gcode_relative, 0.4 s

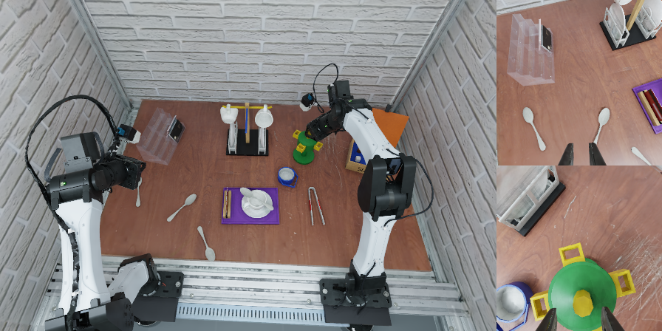R 490 -191 162, 38 32 -87, 64 -77 0, 36. L 250 312 289, 68 -20 -70, -29 -96 -1, 14. Camera -150 -5 932, 54 3 -84, 4 -100 -1

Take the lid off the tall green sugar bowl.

T1 G91 G1 X3.0 Y3.3 Z-7.8 A0.0 B0.0 C0.0 S37.5
T2 G91 G1 X0.0 Y0.0 Z0.0 A0.0 B0.0 C0.0 S14.0
